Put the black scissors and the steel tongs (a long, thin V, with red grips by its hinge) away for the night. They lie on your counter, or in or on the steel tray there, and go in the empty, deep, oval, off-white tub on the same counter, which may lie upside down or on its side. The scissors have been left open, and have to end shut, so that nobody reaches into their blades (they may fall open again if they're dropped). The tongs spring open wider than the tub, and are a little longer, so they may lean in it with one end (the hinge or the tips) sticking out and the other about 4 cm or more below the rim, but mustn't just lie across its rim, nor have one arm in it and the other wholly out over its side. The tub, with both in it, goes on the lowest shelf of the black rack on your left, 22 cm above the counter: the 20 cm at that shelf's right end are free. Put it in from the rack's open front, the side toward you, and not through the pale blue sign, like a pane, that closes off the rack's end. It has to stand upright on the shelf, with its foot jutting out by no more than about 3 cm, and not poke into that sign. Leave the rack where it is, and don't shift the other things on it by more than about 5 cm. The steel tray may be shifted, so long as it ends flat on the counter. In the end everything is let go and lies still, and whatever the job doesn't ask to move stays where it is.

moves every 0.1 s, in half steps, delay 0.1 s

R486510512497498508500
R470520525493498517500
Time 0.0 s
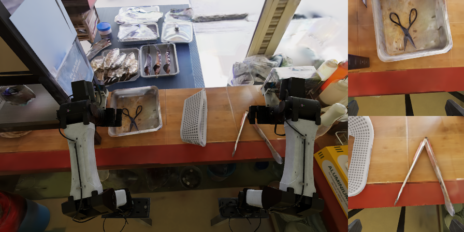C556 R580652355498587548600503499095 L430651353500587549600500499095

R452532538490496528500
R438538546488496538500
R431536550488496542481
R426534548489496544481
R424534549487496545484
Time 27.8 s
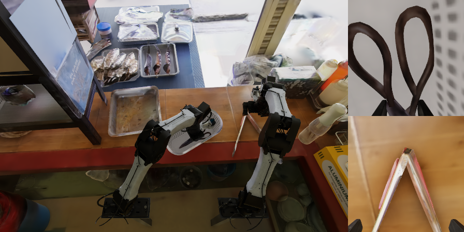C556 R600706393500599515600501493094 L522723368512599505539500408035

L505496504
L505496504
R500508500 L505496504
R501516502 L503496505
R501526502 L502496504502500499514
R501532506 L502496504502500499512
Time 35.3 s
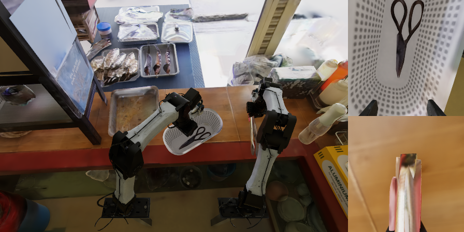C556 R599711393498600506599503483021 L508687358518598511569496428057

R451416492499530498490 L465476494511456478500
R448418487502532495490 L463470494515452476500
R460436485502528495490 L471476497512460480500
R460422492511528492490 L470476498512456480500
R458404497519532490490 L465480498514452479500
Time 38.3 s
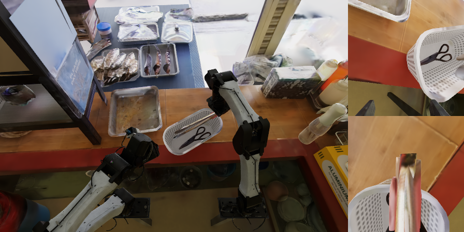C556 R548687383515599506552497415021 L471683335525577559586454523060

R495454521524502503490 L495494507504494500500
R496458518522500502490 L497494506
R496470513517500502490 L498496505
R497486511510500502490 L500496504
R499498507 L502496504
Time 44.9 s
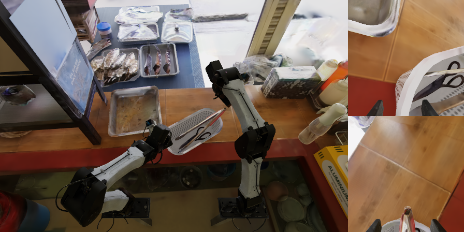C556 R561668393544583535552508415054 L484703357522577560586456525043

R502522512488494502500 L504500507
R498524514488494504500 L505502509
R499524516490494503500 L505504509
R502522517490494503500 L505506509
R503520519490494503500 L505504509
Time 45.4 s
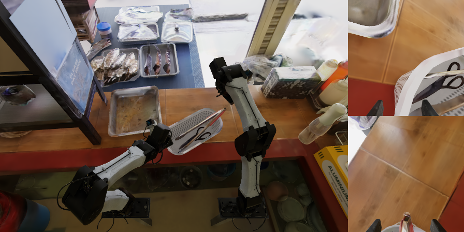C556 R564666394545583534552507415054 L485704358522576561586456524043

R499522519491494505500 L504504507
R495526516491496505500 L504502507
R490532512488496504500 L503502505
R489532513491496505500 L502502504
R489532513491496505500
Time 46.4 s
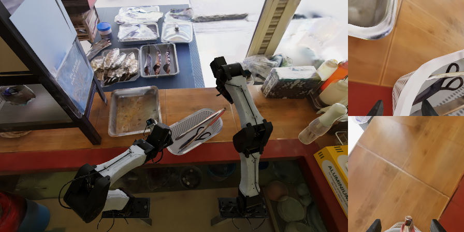C556 R564669396543585531554504416054 L485704359524576560586454524043

R500494500
R502492499
R502494499
R502494499
R502494499
R501494497
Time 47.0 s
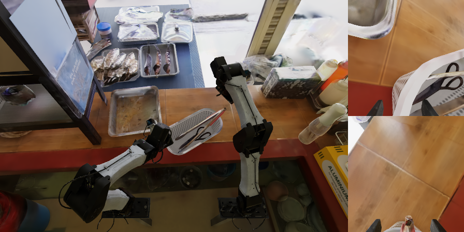C556 R564669396542585531554504416054 L485705359524576560585454524043

R501494497
R501494497
R503494496
R501494497
R502496499
hold
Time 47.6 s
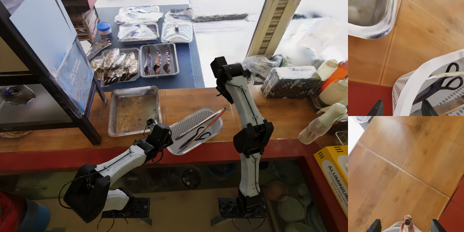C556 R564669396542585532554504416054 L485705359524576560585454524043

hold
hold
L500500500500498500460
L500500500500498500460
L500500500500498500481
L504496500500500496493
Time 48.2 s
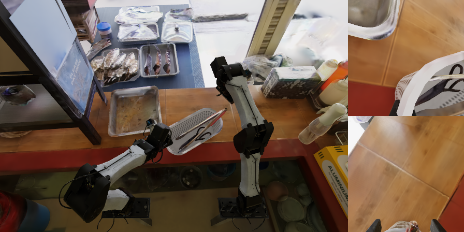C556 R564669396542585532554504416054 L485705359522577560586455525008

L504496500501500497493
L504496500501500497493
L504474500
L504450500
L487414493496506500493
L472378490493514499493
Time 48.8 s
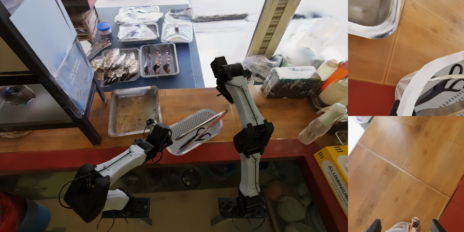C556 R564669396542585532554504416054 L484704358521578558587458526008

L451362485489522501493
L442356481488528499493
L444376475492528497493
L447400467492526497493
L472432467495522496493
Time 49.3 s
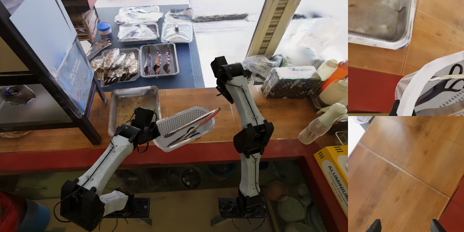C556 R564668396542585532554505416054 L471687357519585549590466526008

L476440472498518492493
L478440480503516489493
L476432488507512487493
L490430498513510486493
L502434499515510485493
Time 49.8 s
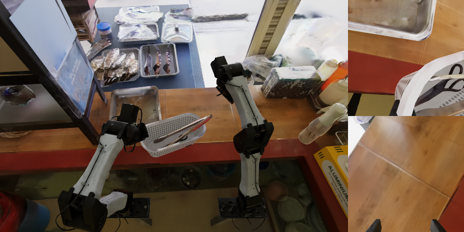C556 R564668396542585532554505416054 L458683351517591539593472526008

L505440497513510486493
L501442497513508486493
L503442501513508486493
L505442502515508485493
L508444503515508485493
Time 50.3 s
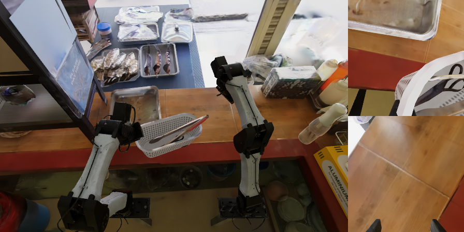C556 R564668396542585532554505416054 L454681350516591537593473526008

L508444503515508485493
L508444503515508485493
L513446502515508485493
L518448504515508485493
L522450504515508485493
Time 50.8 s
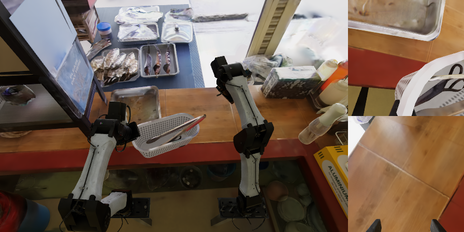C556 R564668396542585532554505416054 L451680349516592537593473526008

L523452506517508484493
L524452508517506484493
L523452509518506486493
L522456507516506487493
L517470507511504490493
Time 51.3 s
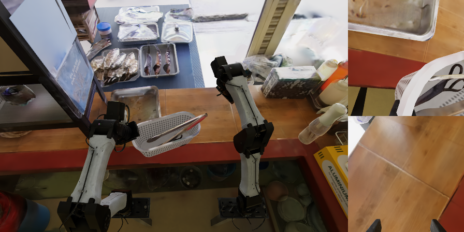C556 R564668396542585532554505416054 L452677349518590539592471524008

L513488504505504493493
L506500503
L502504504
L500504504
L498504505
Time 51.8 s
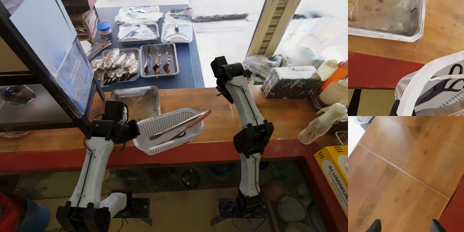C556 R564668396542585532554505416054 L454673349524587543591465521008

L497504504
L499504503
L498506501
L497506499
L497506499
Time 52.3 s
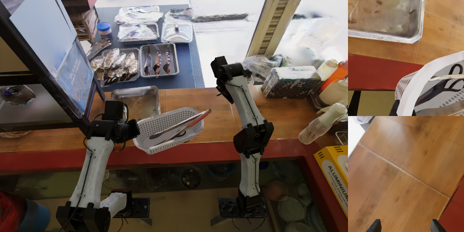C556 R564668396542585532554505416054 L454673350524587544591465520008

L499506498
L499506498
L485504492496500500493
L473502487
L450500474493500499493
L438496460490504498493
L434496447489506497493
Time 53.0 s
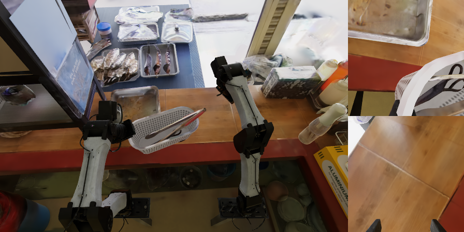C556 R564668396542585532554505416054 L449673350522587544591465523008

L437492440494508497493
L445490438498508496493
L451488437500508496493
L455492436503506496493
L458498436503504496493
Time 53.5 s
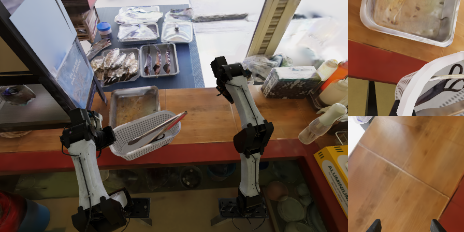C556 R564669396542585532554504416054 L429674341517588544590468531008

L459502435504504498493
L464510435503502496493
L467516434500502496493
L471518436500500496493
L472516438502500495493
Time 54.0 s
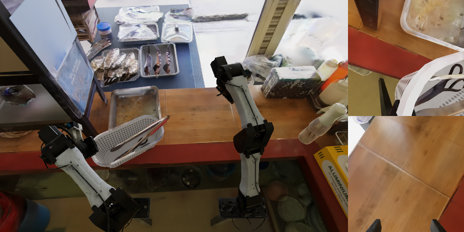C556 R564669396542585532554504416054 L411674331506587549589473537008

L474516441502498495493
L475514443503498492493
L475512448502500490493
L472508451502500487493
L470502455505500488493
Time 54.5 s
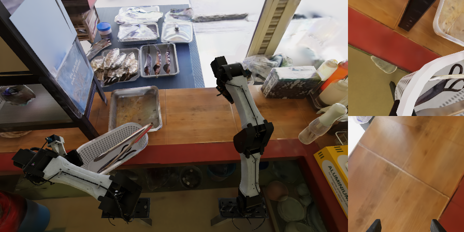C556 R564669396542585532554504416054 L397676319494586550587479545008

L465488460507500492493
L465482464509502491493
L464482467511502490493
L467484468511502487493
L470486468510500485493
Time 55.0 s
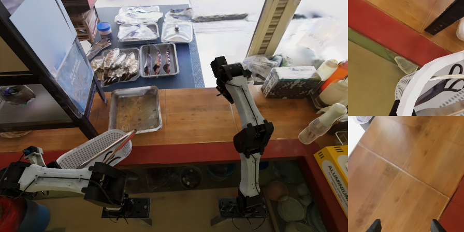C556 R564669396542585532554504416054 L380676309487585551585484550008

L471486470511500483493
L474488471513500482493
L475490470515498481493
L475492470517498480493
L476492472517498480493
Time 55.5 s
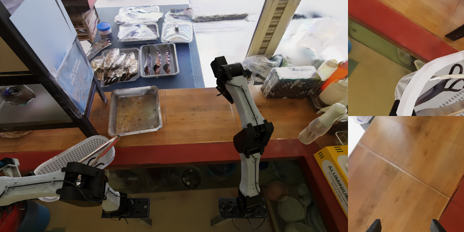C556 R564669396542585532554504416054 L364674299481583552584486552008

L476494472518496479493
L477498474519496476493
L479500473521494475493
L477500474524492476493
L481500472525488475493
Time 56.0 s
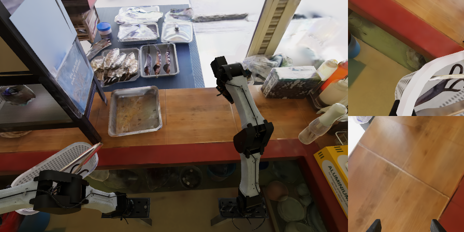C556 R564669396542585532554504416054 L350675289477581554582486555008

L482498474528486476493
L483490473531480477493
L483484473535476477493
L492466480541468474493
L498450488546460471493
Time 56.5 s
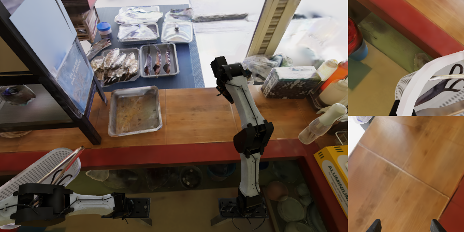C556 R564669396542585532554504416054 L337675277470576557577484562008

L512428514550456467493
L523412535556454464493
L530406566556458460493
L537400584553462459493
L543400599545470461493
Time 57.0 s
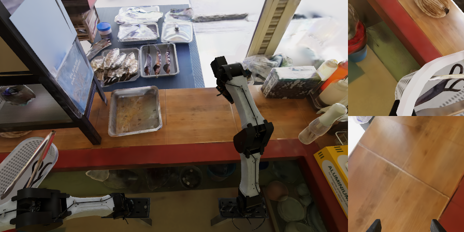C556 R564669396542585532554504416054 L330665273458568560557468576008

L546402614540478463493
L547416620532484463493
L547432615526486464493
L546448609519488463493
L548458604513486464493
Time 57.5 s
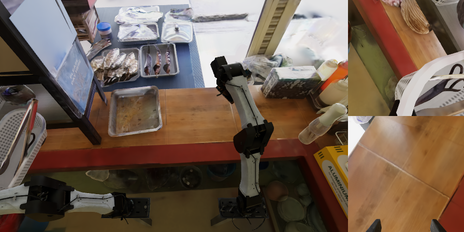C556 R564669396542585532554504416054 L331652292459565564545453576008

L544462597504486469493
L545468594501486472493
L542468589498486479493
L540468585497484481493
L535466583495484487493
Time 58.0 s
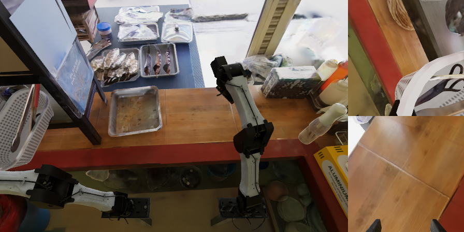C556 R564669396542585532554504416054 L334649312466569564538448577008

L532466583494482489493
L531466581496482493493
L530466579495482496493
L528464576496482497493
L526462575496482502493
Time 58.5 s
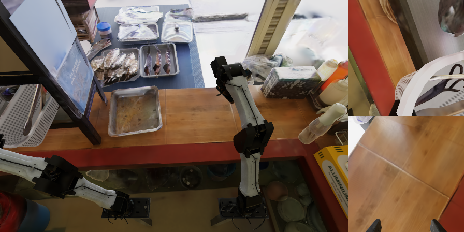C556 R564669396542585532554504416054 L338648331468575559532450581008

L522466577496482502493
L518476577498480501493
L515484576498480501493
L508496571497480499493
L498500548497482499493
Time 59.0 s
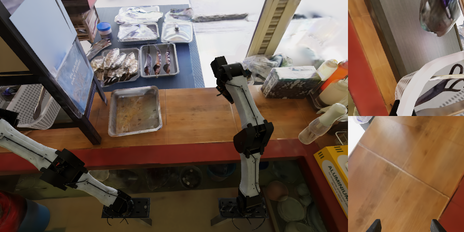C556 R564669396542585532554504416054 L345644348466576555530453583008

L494500539499482503493
L494498532499484503493
L494496532500484504493
L493498531500486504493
L493496526501490506493
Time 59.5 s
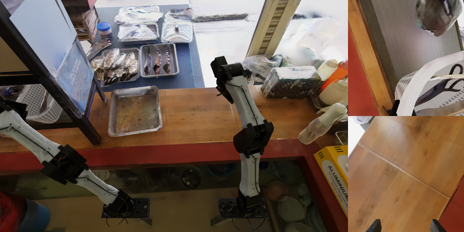C556 R564669396542585532554504416054 L346647356465578552525455586008

L490498515501490506493
L486504507501490506493
L488508504501490506493
L490500503502492508493
L496498500502492508493
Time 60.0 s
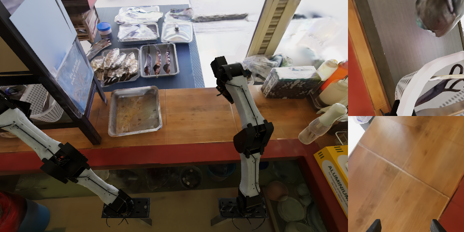C556 R564669396542585532554504416054 L346650359464578551523455586008

L496502502501494506493
L497502499500494504493
L497502499497494504493
L497502499496494502493
L499502498496494502493
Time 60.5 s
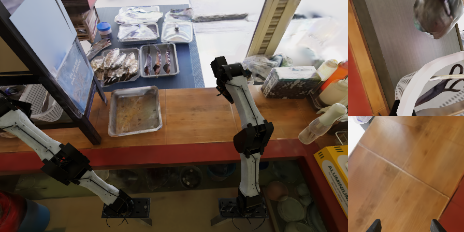C556 R564669396542585532554504416054 L345650360462576552524453585008

L499502498496494502493
L499502498496494502514
L499502498496494502507
L500502496496496500505
L502510486493496499500
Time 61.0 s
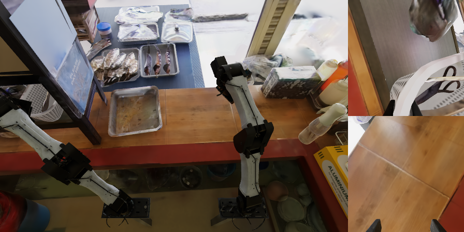C556 R564669396542585532554504416054 L345649361460575554524452584016

L503510485492498497500
L504510487492498497500
L505506488
L504502491496500500527
L503498494497502499527
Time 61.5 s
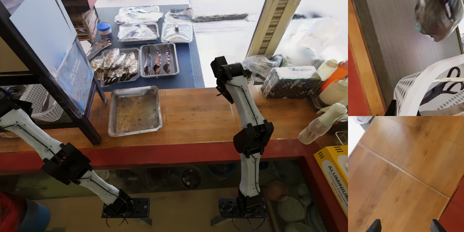C556 R564669396542585532554504416054 L345650360460576551522453586015

L517470477500502500518
L531440461
L538428444
L540430425
L533458426
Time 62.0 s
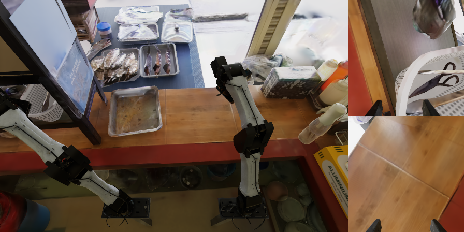C556 R564669396542585532554504416054 L348642355459576551522454586045

L526482441497504495500
L518498461497506495500
L513502473500508496500
L511500478501506497500
L509498486504506498500
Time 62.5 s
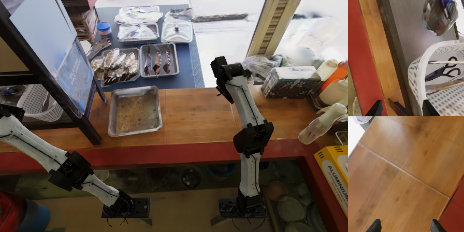C556 R564669396542585532554504416054 L352638344459577549521456587045

L507500492503506496500
L504504491503506496500
L502506487
L502502487
L505502488
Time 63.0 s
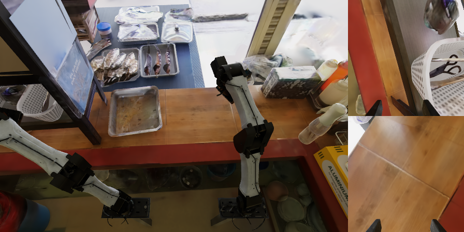C556 R564669396542585532554504416054 L352637340459577549521455587045

L504502495
L504504500
L502506504
L502506504
L502506504
L500506504
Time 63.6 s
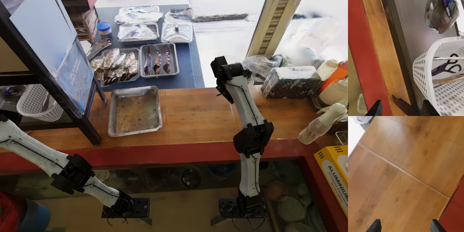C556 R564669396542585532554504416054 L353636338459577550522455587045

L499504503
hold
hold
hold
hold
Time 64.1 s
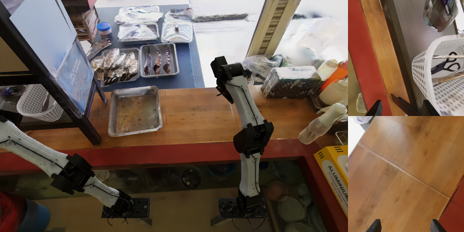C556 R564669396542585532554504416054 L353636339461576551523454586045

hold
hold
hold
hold
hold
